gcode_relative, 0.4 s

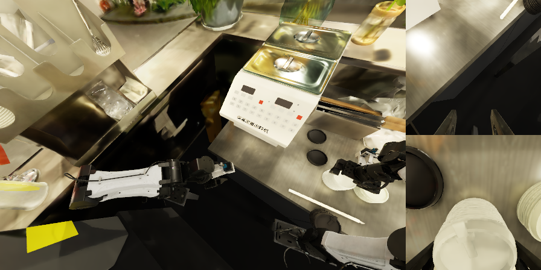R 284 -438 67, 7 -2 -100, -33 -94 0, 88. L 141 49 129, 30 -62 -73, -90 -44 0, 42. Camera 34 15 729, 40 27 -88, 30 -94 -15

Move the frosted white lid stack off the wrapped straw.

T1 G91 G1 X-0.3 Y0.0 Z-0.2 A0.0 B0.0 C0.0 S77.7
T2 G91 G1 X0.0 Y0.0 Z0.0 A0.0 B0.0 C0.0 S42.4
